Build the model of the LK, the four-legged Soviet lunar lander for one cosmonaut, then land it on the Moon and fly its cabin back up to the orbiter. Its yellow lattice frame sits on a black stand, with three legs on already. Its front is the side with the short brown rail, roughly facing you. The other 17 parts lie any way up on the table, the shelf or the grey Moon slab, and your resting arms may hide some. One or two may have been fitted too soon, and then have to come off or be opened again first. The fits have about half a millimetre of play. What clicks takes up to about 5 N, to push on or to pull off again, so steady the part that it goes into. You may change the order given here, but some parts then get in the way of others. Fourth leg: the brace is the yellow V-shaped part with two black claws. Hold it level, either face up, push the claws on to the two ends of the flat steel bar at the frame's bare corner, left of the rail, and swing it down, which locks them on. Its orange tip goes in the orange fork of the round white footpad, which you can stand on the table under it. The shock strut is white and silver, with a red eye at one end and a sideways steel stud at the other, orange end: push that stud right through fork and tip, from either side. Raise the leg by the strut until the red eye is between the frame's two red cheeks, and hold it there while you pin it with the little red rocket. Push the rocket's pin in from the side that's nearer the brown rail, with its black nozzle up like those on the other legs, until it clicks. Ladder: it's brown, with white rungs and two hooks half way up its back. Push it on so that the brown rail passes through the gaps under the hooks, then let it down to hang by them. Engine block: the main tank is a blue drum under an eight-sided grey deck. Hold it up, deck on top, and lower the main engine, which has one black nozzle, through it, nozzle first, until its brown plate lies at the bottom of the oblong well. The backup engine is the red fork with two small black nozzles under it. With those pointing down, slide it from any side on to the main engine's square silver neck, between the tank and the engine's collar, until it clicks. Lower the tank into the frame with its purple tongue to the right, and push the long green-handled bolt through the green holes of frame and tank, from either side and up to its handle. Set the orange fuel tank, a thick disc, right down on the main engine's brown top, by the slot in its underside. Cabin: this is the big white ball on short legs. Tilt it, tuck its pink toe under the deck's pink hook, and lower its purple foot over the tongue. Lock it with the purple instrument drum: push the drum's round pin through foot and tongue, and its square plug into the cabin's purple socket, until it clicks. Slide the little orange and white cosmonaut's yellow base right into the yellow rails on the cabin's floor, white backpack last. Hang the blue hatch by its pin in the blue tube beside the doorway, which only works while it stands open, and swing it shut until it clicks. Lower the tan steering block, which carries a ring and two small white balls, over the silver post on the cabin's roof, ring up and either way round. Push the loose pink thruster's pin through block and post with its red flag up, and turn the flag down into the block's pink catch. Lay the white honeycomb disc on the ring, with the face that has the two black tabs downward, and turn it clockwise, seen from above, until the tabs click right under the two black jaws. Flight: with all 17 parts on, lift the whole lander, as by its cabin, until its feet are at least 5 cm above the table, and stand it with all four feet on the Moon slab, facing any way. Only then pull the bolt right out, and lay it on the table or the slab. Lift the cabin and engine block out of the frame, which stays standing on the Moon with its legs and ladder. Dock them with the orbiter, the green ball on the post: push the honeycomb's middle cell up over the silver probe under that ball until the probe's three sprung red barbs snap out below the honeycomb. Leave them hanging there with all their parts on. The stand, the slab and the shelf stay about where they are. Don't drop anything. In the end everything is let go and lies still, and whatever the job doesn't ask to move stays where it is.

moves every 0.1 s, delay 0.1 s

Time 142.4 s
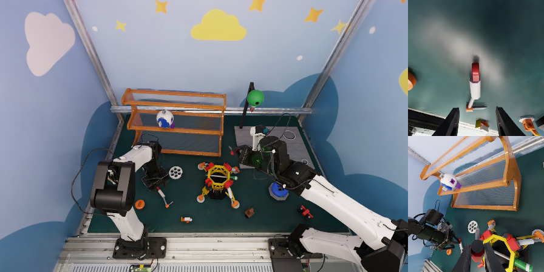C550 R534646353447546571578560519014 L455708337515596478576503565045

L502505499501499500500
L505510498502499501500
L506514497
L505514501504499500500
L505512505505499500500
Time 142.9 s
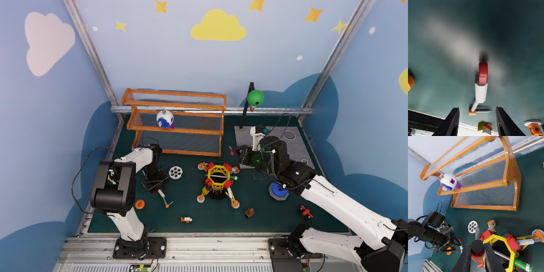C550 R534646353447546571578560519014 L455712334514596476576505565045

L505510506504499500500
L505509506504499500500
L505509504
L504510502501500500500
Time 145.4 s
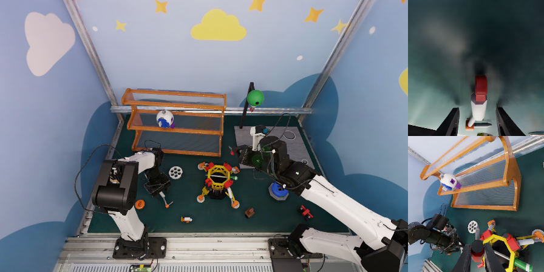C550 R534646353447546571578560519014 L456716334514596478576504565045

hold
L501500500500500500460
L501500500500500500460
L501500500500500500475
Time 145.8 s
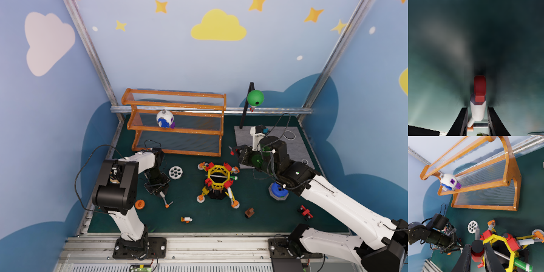C550 R534646353447546571578560519014 L457716334514597478576504565013

L500500500500500500488
L500500500500500500488
L500500500500500500488
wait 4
R511509489499499487490 L500494497499501500490
R522518478499498475490 L500488494498502500490
R522505461505493468490 L504479503505506498490
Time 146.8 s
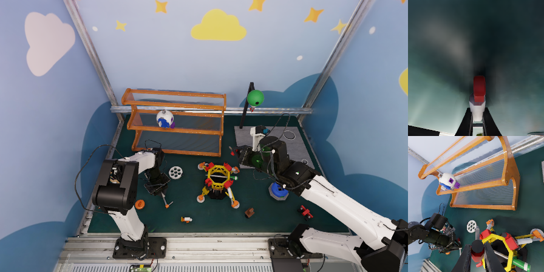C550 R536649351450551570582554519014 L457716334514596477576504565013

R517486449511487467490 L508470514513511496490
R507482447517480467490 L516464522524519494490
R502490451519477465490 L522464524530524492490
R499517462519477461490 L527469521533528491490
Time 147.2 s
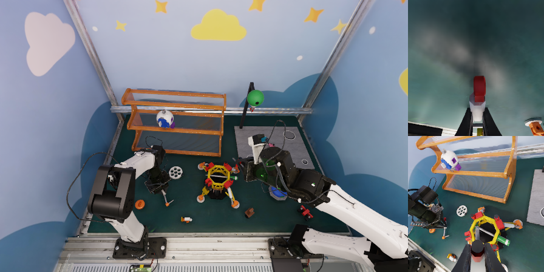C550 R535643334450554567586527543014 L460708337516598491584492554013

R496533472519477459490 L528476517534530491490
R494545482521477460490 L529479518535531492490
R492555487521477459490 L530478522537531492490
R488560492522476460490 L531477525539531492490
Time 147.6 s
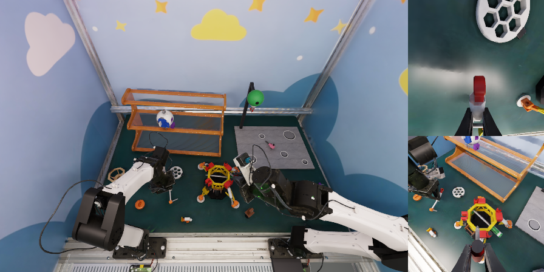C550 R532655324453561564574487566014 L468703338524596514594473523013

R483557495522475462490 L531475527541530492490
R482558497523475464490 L532474527542530493490
R481557498523475465490 L534471527544530493490
R482560498522475465490 L535470526545529494490
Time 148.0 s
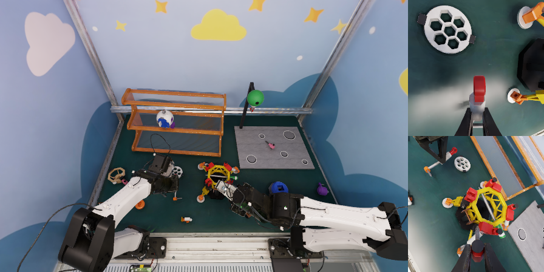C550 R527676321461567564542451577014 L476701340536586535593466487013

R483561497521475465490 L535469524546528494490
R487558496517478468490 L533470522544526494490
R491554495515480470490 L531470520543524494490
R495541497511486477490 L529469520541521495490
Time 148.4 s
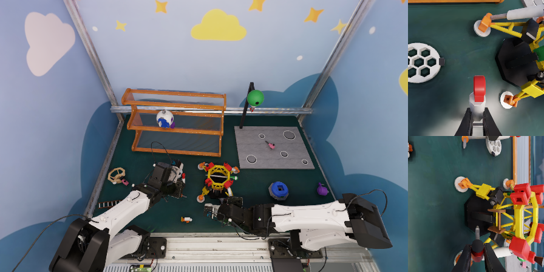C550 R523697318470570565501432574014 L483701341549572549585472455013

R499531498508490482490 L528468519539520494490
R501517500506494489490 L526466519537518494490
R503509500504496493490 L524468518535516494490
R505505500503498495490 L523470514532515495490
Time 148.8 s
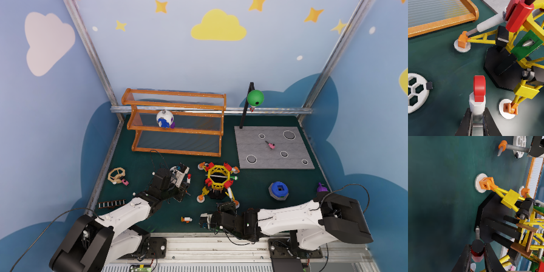C550 R521703318472570566487429570014 L488701342559559555575484436013

R506505500502499496490 L521471513530513495490
R507506500502499495490 L519475511526510495490
R507506500502499495490 L516481508522507495490
R507506500502499495490 L518487499517507496490
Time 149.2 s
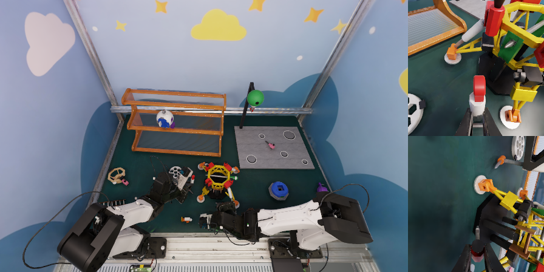C550 R521703318471569566487429569014 L492702342565551557569493428013

R508506500502500495490 L519491493513507497490
R508507500501500495490 L515489496510505498490
R508507499501500495490 L508489500508503498490
R508507499501500495490 L503489504507501498490
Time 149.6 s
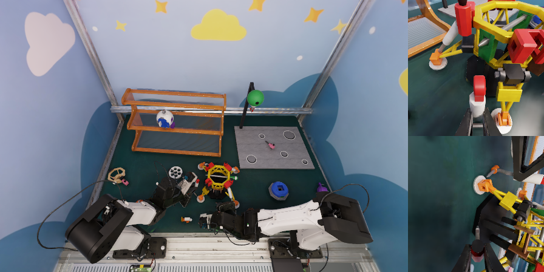C550 R521703318471569566487429569014 L496703339569547555564497423013

R508507499501500495490 L502489504506500498490
R508507499501500495490 L502489505506500498490
R508507499501500495490 L502489505506500498490
R508507499501500495490 L502489505506500498490
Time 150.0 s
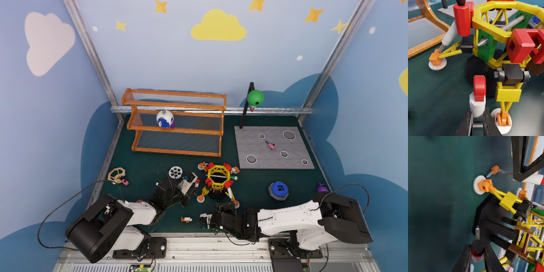C550 R521703318471569567487428569014 L496703339569547555564497423013

R508507499501500495490 L502489505506500498490
R507506500501500496490 L502489505506500498490
R505504500 L502489504506500498490
R503502500 L502489505506500498490
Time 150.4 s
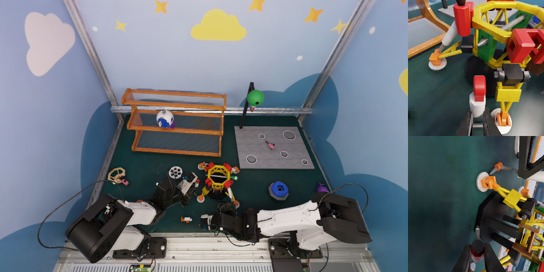C550 R522704318473569567485428568014 L496703339569547555564497423013

R502501500 L502489504506501498490
R502501500 L502489505506501498490
R502501500 L502489505505500498490
L502489504505501498490
L502489504505501498490
L502489505505500498490
L503489504505501498490
L503489504505501498490
L502489505505500498490
L502489504505501498490
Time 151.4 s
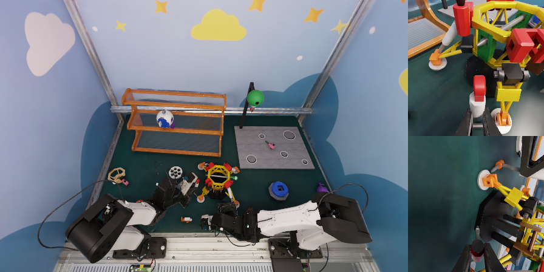C550 R523704318474569567484428568014 L496703339569547556564497423013

L502489505505500498490
L504490503505501497490
L506490500504502497490
L507490499503502497490
L509490497503503497490
L507490499503502497490
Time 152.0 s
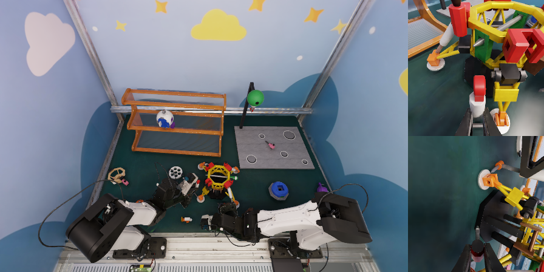C550 R523704318474569567484428568014 L497703338570546554563497422013

L505490501503501497490
L503490502503500497490
L503490502503500497490
L503490502503500497490
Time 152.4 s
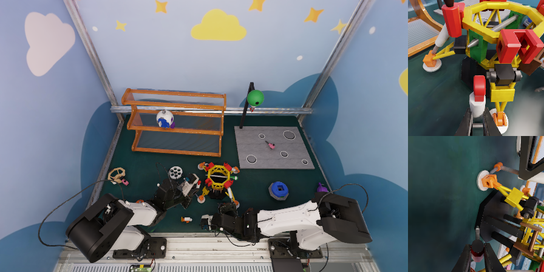C550 R523704318474569567484428568014 L498703338570546554562497422013

L503490502503500497490
L503490502503500497490
L503490502503500497490
L502490502504500497490
L502490502504501497490
L503490502504501497490
L503490503503501498490
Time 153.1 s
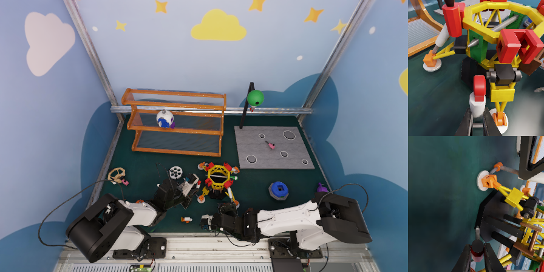C550 R523704318474569567484428568014 L498703338570546554562497422013

L503490503503501498490
L503490503503501498490
L503490503503501497490
L503490503503501497490
L503490502503501497490
L504490502503501498490
L504490502503501498490
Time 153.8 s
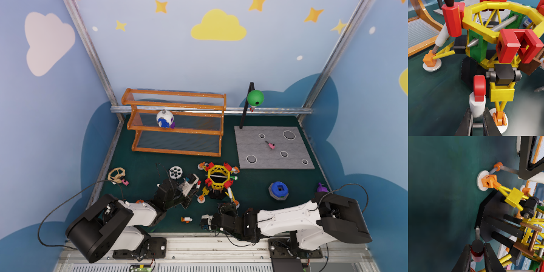C550 R523704318474569567484428568014 L498703338570546554562497422013

L503490503504501497490
L503490503504501497490
L503490504504500497490
L504490503504501497490
L503490503504501497490
L503490504504501497490
L503490503504501497490
L504490503504501497490
L504490503504501497490
L504490503504501497490
L503490504504500497490
L503490504504500497490
L503490504504500497490
L503490504504500497490
L503490504504500497490
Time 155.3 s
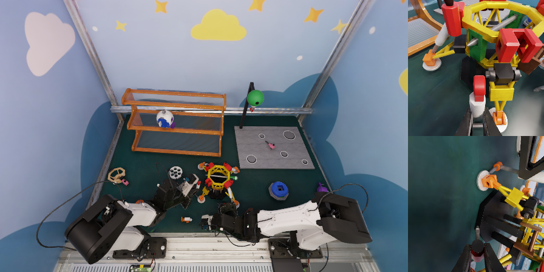C550 R523704318474569567484428568014 L498703338570546554562497422013

L503491503503500498490
L502493502503500498490
L502495502
L501495502
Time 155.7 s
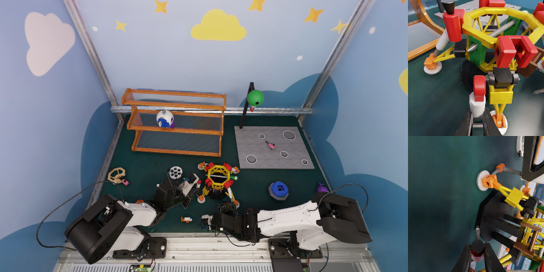C550 R523704318474569567484428568014 L498701338571544555562497422013

L501497501
L500498501
hold
hold
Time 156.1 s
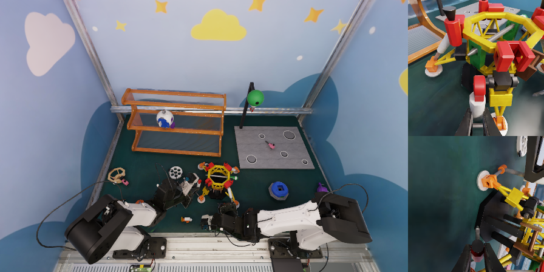C550 R523705318474569567484428568014 L499700338571543555562498422013

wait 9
L502500498
L503500496
L505500494
L505500494499499500490
L503499496
L502500497
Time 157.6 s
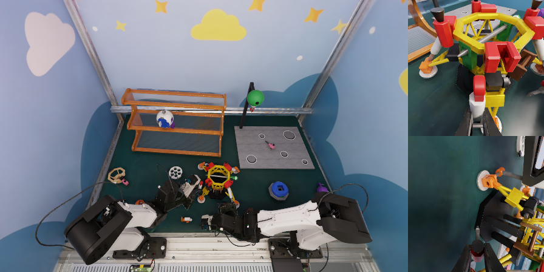C550 R523705318474569567484428568014 L501700336572543555561498421013

L503501495499499500490
L504501494
L502501496
hold
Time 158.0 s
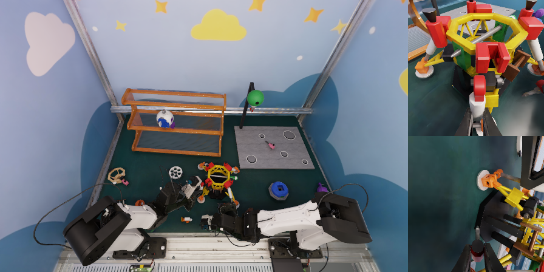C550 R523705318474569567484428568014 L502700334572543554561497421013

hold
hold
hold
hold
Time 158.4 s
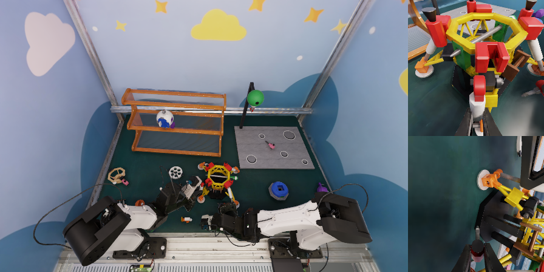C550 R523705318474569567484428568014 L501700335572543555562497421013

hold
hold
L502500498
L503500497
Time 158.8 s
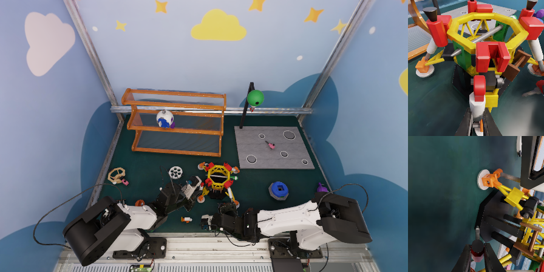C550 R523705318474569567484428568014 L502700334572543555562497421013

L503500496
L503500496
L503500496
L504500495
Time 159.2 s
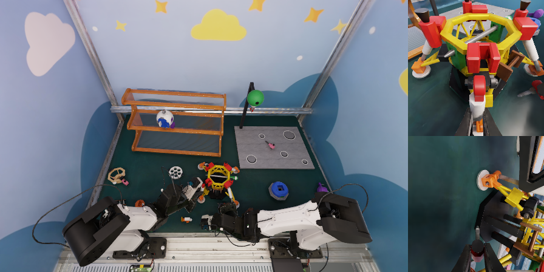C550 R523705318474569567484428568014 L503700333572543554561497421013

L502501497
hold
hold
hold
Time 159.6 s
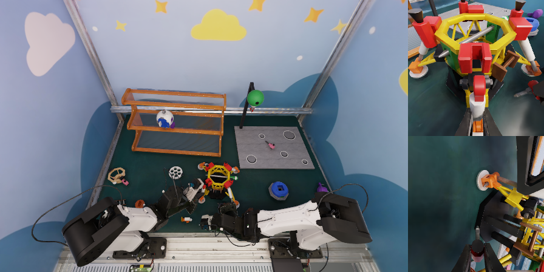C550 R523705318474569567484428568014 L504700332572543555562497421013

hold
hold
L501500500497501505490
L502500501494501509490
L502500501494501508490
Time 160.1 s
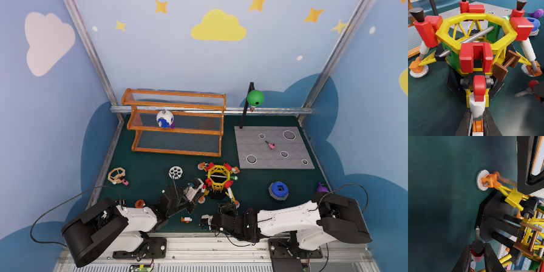C550 R523705318474569567484428568014 L504700332571545554562497421013

L502502501495501506490
L501502500498501504490
L501501501499501503490
hold
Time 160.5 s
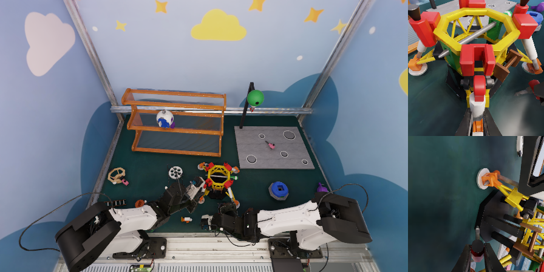C550 R523705318474569567484428568014 L504700332569549553562497422013

hold
hold
hold
hold
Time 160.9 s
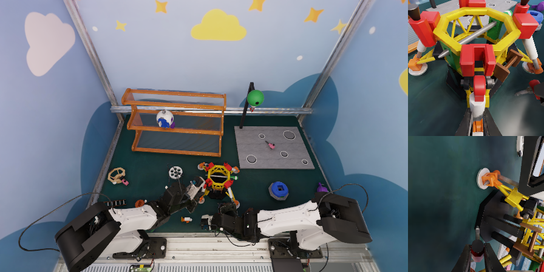C550 R523705318474569567484428568014 L504700332569550552562497422013

hold
hold
hold
hold
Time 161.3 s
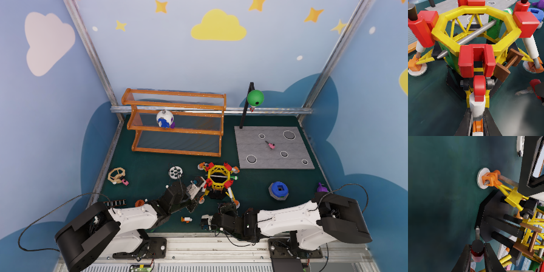C550 R523705318474569567484428568014 L504700332569551552561498421013

L499503498494500506490
L498505497489500512490
L498504496486500515490
L496503496486500517490
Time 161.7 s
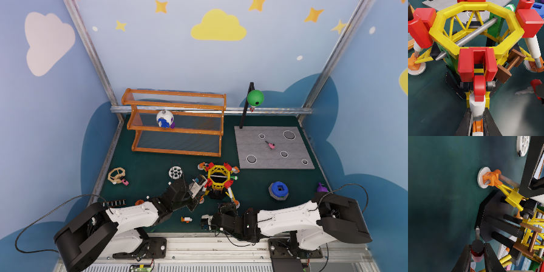C550 R523705318474569567484428568014 L505700333564559548562497421013

L495502495486500517490
L495501495486500517490
L497498496487500516490
L499496498488500515490
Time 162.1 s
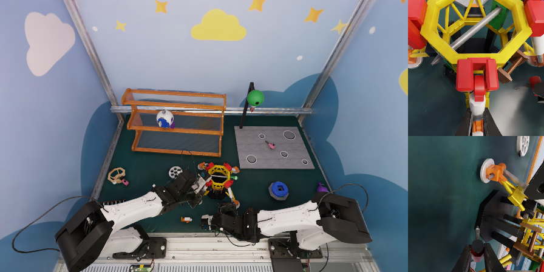C550 R523705318474569567484428568014 L504698333554575539562496422013

L499497498492500510490
L499499499496500506490
hold
hold
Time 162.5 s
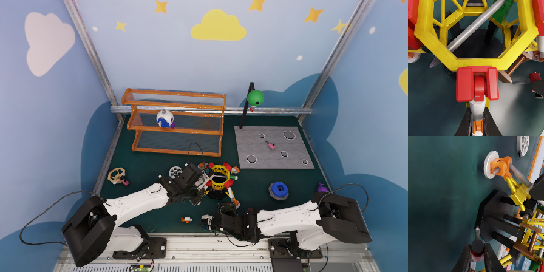C550 R523705318474569567484428568014 L504697332547582534562496422013

hold
hold
hold
hold
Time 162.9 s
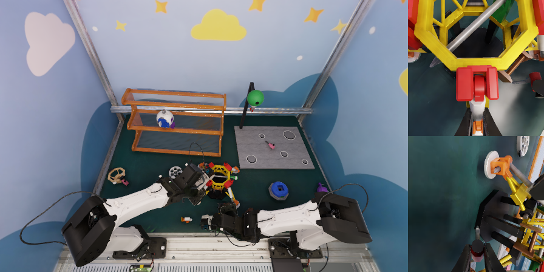C550 R523705318474569567484428568014 L504697332547582534562497422013

hold
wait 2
R495496499497503509490
R491492499495507518490
R490486499492511528490
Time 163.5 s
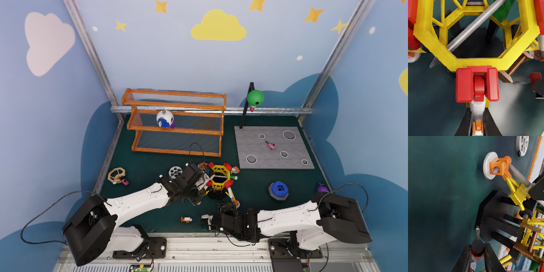C550 R523705318473569567488428569014 L504697332546582534562497422013

R489479500490513535490
R490471500488515542490
R490468502488516546490
R492467503487517548490
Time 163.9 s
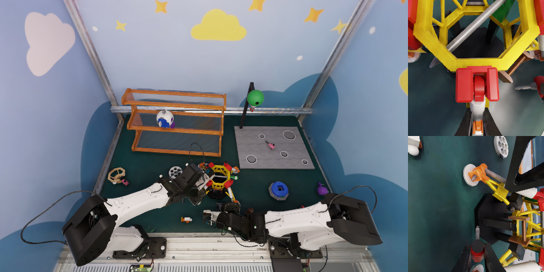C550 R522699317460563567520435573014 L504697332546582534562497422013

R492466504487518549490
R492464504487517550490
R492462504487517552490
R493463504487515550490
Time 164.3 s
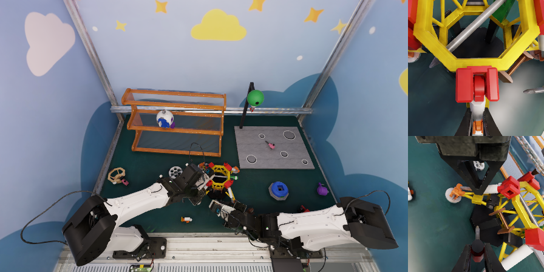C550 R522693318447550569555459573014 L504697332546582534562497422013

R492462504488514548490
R491468506490510540490
R491473508492508532490
R493481515495507522490
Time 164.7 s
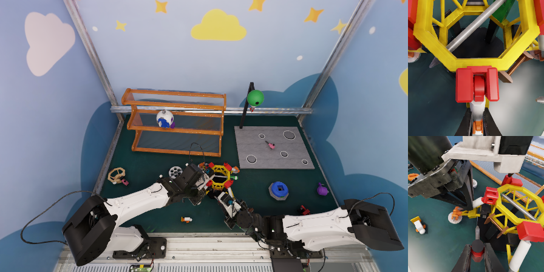C550 R520687319440537571573489568014 L504697332546582534562497422013

R495488521497507514490
R496493517498504509490
R495492508499501507490
R493488502500499507490
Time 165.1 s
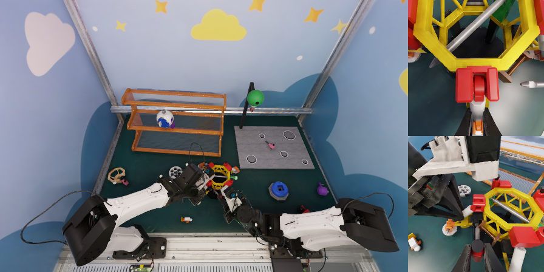C550 R521687324443535574578496562014 L504697332546582534562497422013

R494489501500499506490
R494490501500499506490
R494490501500499505490
R494490501500499505490
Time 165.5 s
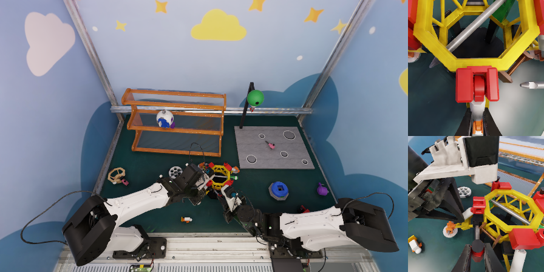C550 R520686324442534574578497562014 L504697332546582534562497422013

R495491501500498505490
R495491501500498505490
R495491501500499505490
R496492501500499505490
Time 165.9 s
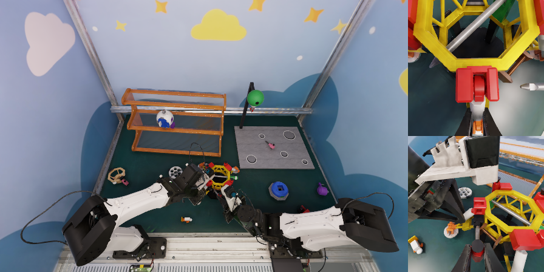C550 R520686324442534574578497563014 L504697332546582534562497422013

R496492501500499504490
R496492501500499504490
R496492501500499504490
R496492501500499504490
R496492501500499504490
R496492501500499504490
R496492501500499504490
R496492501500499504490
R497493501500500504490
R497494501
